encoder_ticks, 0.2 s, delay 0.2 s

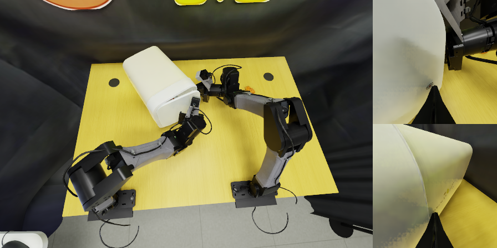R joints 12 120 71 18 -55 -26, 465 -64 111, 31 91 -28, 94 -33 -1, 0. L joints -58 113 63 21 -36 -18, 361 -66 107, 88 -28 -38, -31 -95 -2, 0. Camera 58 7 717, 35 -5 -94, -7 -100 3
2187,3410,2861,2253,1425,1751,0,1392,3328,2769,2284,1640,1844,0

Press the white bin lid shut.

2187,3409,2860,2252,1422,1751,0,1433,3341,2798,2286,1626,1854,0
